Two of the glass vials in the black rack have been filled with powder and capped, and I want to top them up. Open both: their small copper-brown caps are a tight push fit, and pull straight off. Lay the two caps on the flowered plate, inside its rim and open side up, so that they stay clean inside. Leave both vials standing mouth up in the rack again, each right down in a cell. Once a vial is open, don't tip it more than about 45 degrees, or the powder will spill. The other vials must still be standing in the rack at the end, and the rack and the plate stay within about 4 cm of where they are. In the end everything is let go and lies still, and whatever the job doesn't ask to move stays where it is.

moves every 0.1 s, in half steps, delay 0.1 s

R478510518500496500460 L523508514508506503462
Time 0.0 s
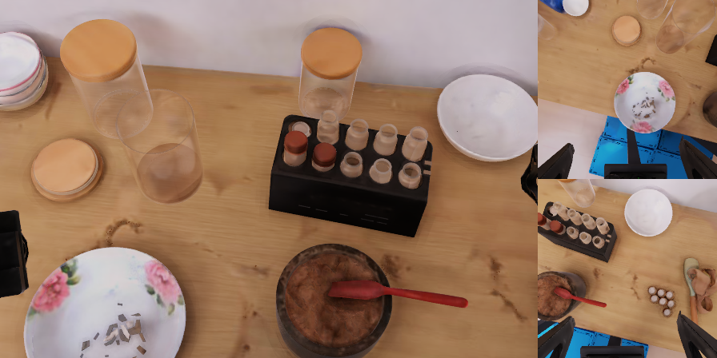C561 R568625319495589545599498513092 L430624298494589545599499515092

R455520535500490502460 L546516528518512505462
R440530547498488502467 L566522529522514506482
R438538547496490502485 L570522524524512504500
R438536547498492502493 L567522521524510504500
R438534545498494502500 L565524521522510504500
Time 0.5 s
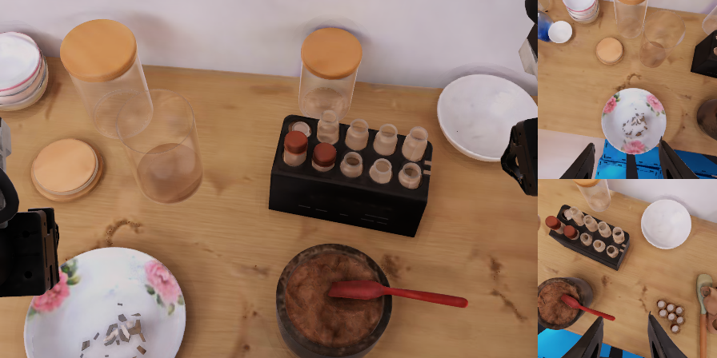C561 R557629327490589544597499523038 L441628306497581558600501504054

R436534543498494502500 L563528521522510506500
R436538543498494500500 L562528523522510506500
R436538543498494500500 L561528521522508506500
R437538541498494500500 L561528519522508506500
R436538543500494500500 L559530517524508506500
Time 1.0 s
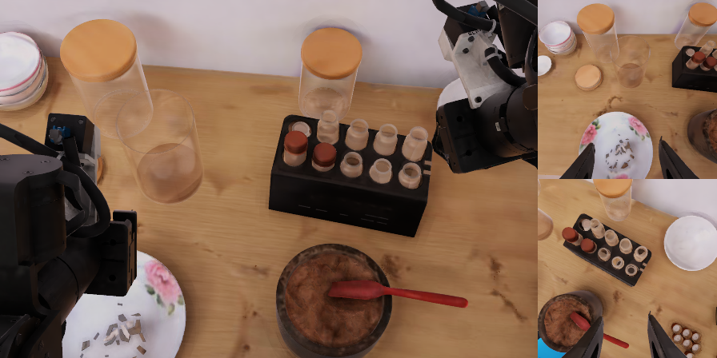C561 R543636337486589543595500531038 L456633313503569573600504492054

R436534543502494500500 L559530517524508506500
R435536541502492500500 L559530515524508506500
R435536541502492502500 L559530515521508508500
R433532541502492502500 L557530513521508508500
R433530541504494502500 L559530511523508508500
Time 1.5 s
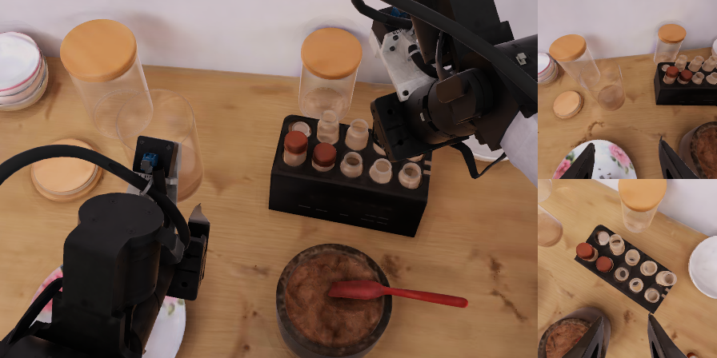C561 R529646345483589542592500539038 L472638318510553584598509483054

R428526544506492502500 L561536509523508510500
R428518546508492503500 L561540509521508510500
R430520547508494503500 L564544507521508514500
R432520543510494503500 L562544503523508514500
R441520537508496503500 L556542500521508516500
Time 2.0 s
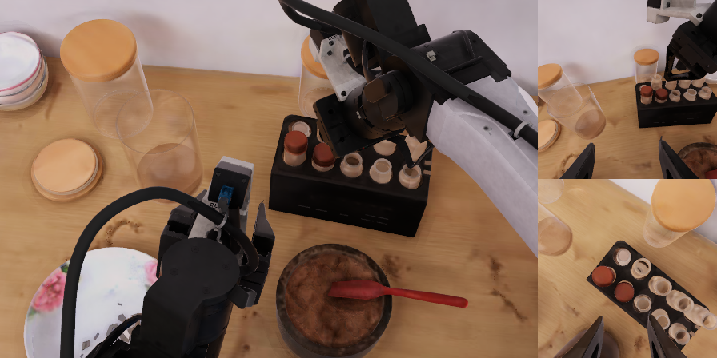C561 R515655353479589541589500545038 L488642321518533593596512477054

R458506529508498503500 L532536497511504517500
R470502522508500503500 L526530496509502515500
R478498518508500503500 L526520496511504511500
R481502515506500502500 L529522494511504511500
R483508511 L525526494507504513500
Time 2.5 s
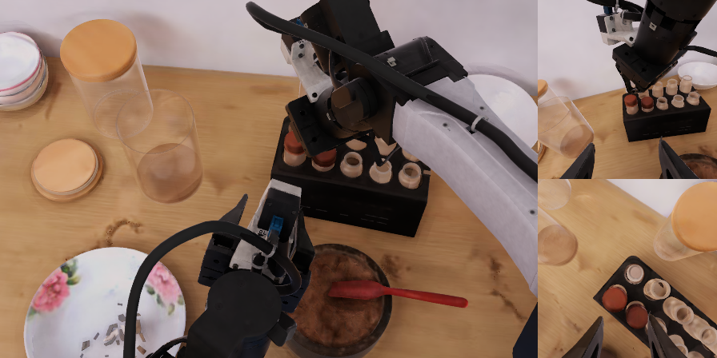C561 R509659356477588543588499548038 L497646321522523595595518474054

R483512507 L520522496507502513500
R486512505 L516518495505502510500
R488514505 L514518495505502510500
R490516503 L514518495505502508500
R490520503 L516518495505504508500
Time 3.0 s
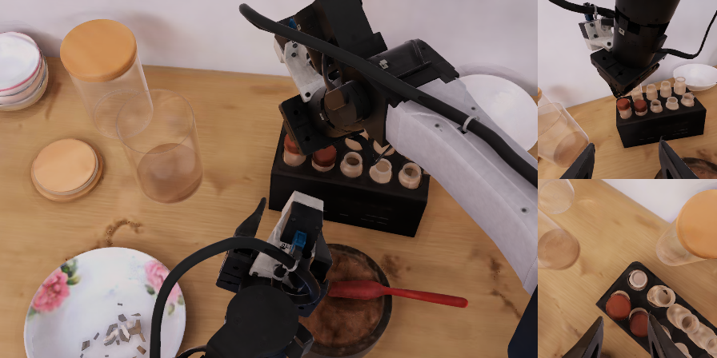C561 R507660357476587544588499548038 L501648321523518596594521473054

R490520499 L513518493503502510500
R492518499 L508516495501502510500
R494516500 L504512494499500508500
R496514502 L500510496500500506500
R496514500 L500510496
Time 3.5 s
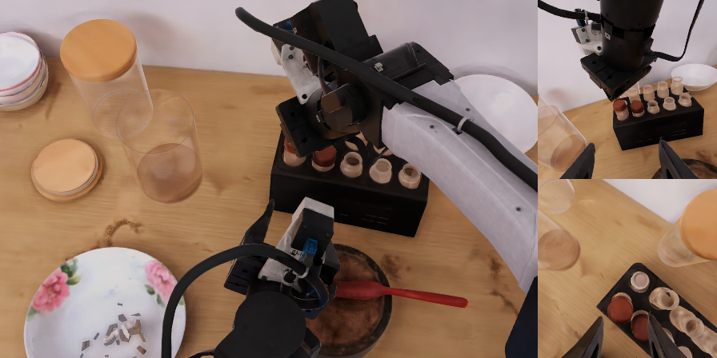C561 R506661357477587544588499548038 L503649321524516596593523473054

R498512500 L500510496
R498506500 L500510496
L502508496
L502506496
hold
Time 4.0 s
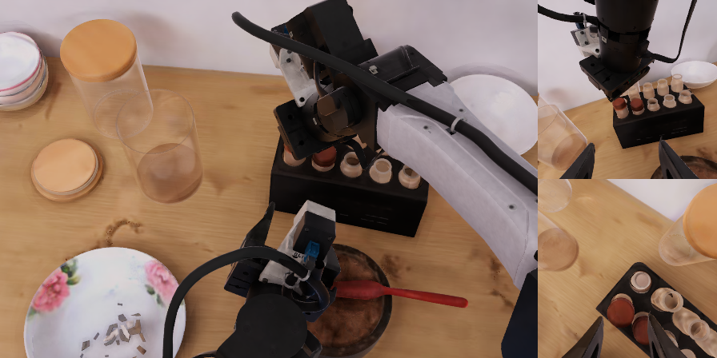C561 R506662357477587543588499548038 L503650321524517596593525472054

hold
hold
R496512500
R492522499
R492528495
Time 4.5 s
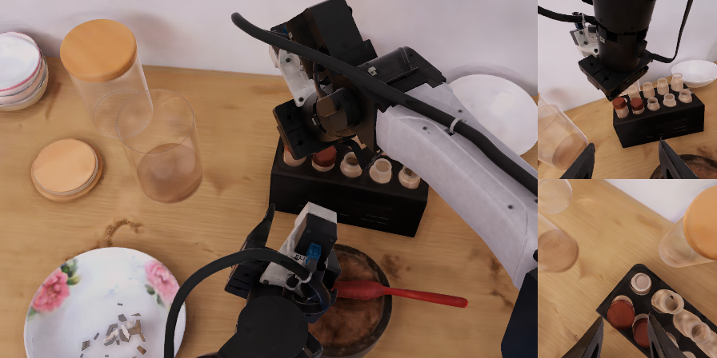C561 R505663358477587544588499548038 L503650321524517596593526473054

R494520496
R498518498
R500516500
R502518498
R502520498
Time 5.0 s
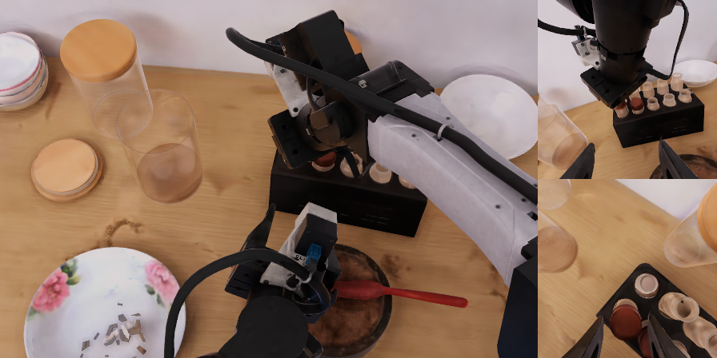C561 R504667357477587544588499548038 L503650320524517596593526473054

R502518498
R502516498
R502510498
R500506500
hold
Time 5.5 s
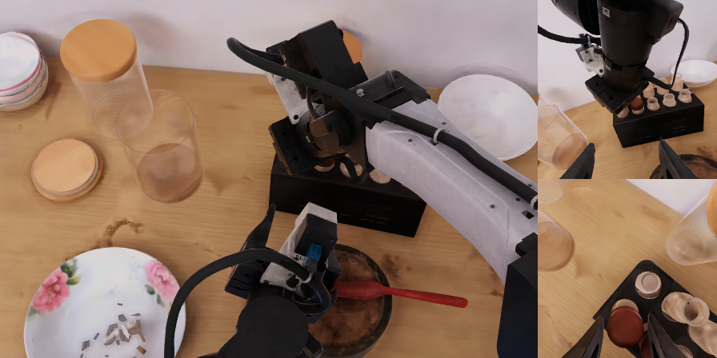C561 R505670357477587544588499548038 L503650320524517596593526473054

hold
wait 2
R500500500500500500480
R500500500500500500480
R500500500500500500488
R500500500500500500488
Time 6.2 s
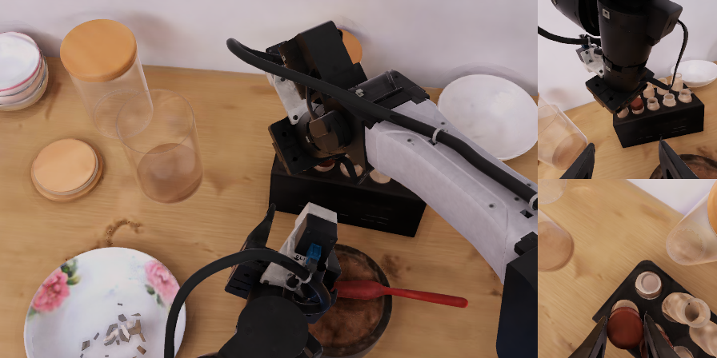C561 R504670357477587544588499548032 L503650320524517596593526473054

R500500500500500500488
R498474506502500502490
R495450512504500502490
R495424512
R493402515508500505490
R495388516510500505490
R495384514508500505490
R495414512508500505490
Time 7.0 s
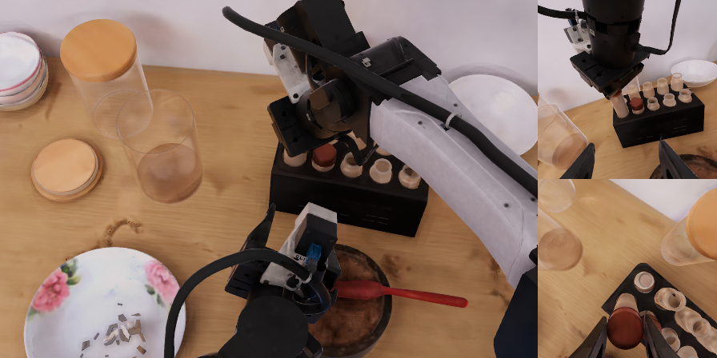C561 R504659357478588542588499548031 L503650320524517596593526473054

R495420512508500505490
R500418504
R500410500502504504490
R500408498503510508490
R505434484497522512490
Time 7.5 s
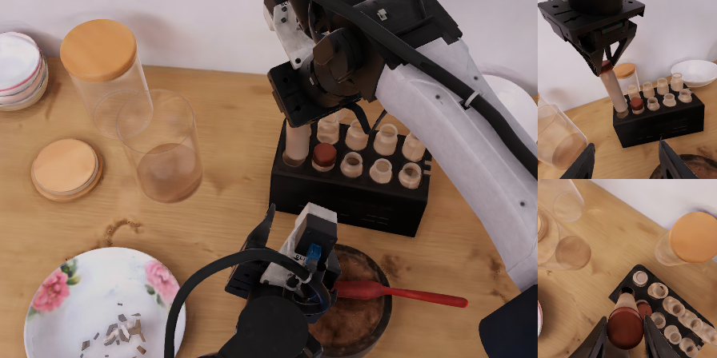C561 R505645356479589541588500547031 L503650320524517596593526473054

R508458475491530513490
R513472465485538515490
R513466463487544517490
R513460463486546519490
R515456459488548519490
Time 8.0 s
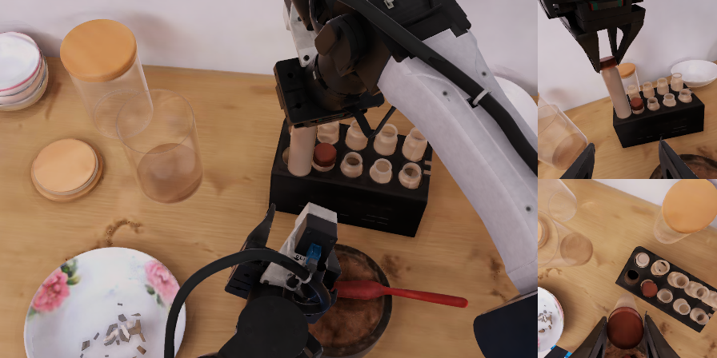C561 R507644350483593533596508528031 L503650320524517596593526473054

R515450457490548519490
R516446453490548521490
R518446447488548521490
R518450445488548521490
R516456445486548521490 L504502520
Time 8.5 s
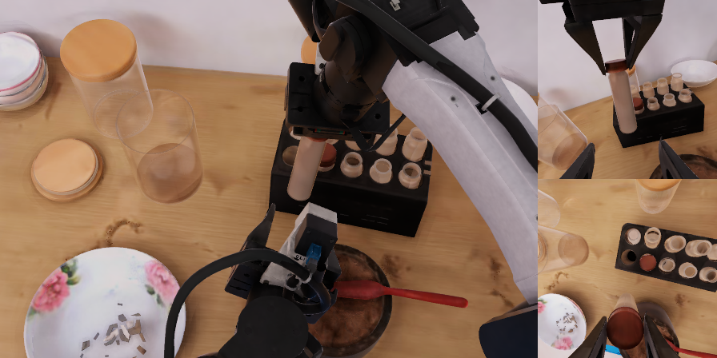C561 R510643343487595527599515497031 L503650320524517596593526473054

R514458445484546521490 L507506537
R508460456491534517490 L507502537
R504462470497520514490 L509482541
R502464476501510512490 L511468543506500494500
R504464478501504510490 L511472543506500494500
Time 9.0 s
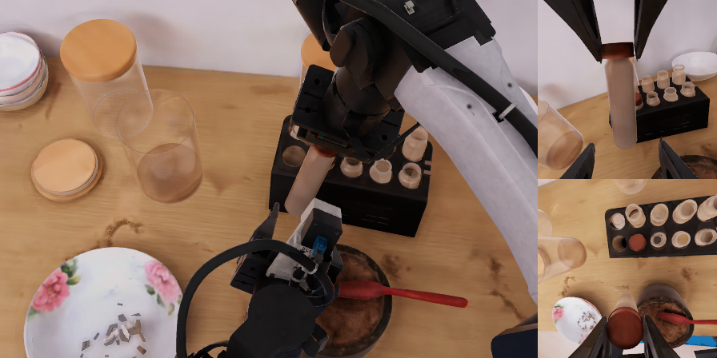C561 R511642338487597521594519473031 L505655324523520595592527472054

R504464480503502508490 L507476539506500496500
R503462482505500508490 L505474533506502496500
R501466486505500508490 L504472530506502496500
R501478490 L505472533506500496500
R500494496 L505474533506500498500
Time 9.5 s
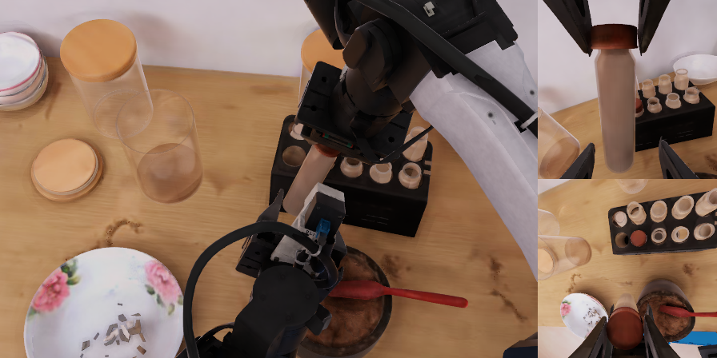C561 R512637335484596523593523472031 L506656328524520595592526472054

R500504502 L505474535506500498500
R500504504 L502472528506500496500
R500504504 L502470524506500496500
R500504504 L501470518506500496500
R500504504 L501470518506500496500
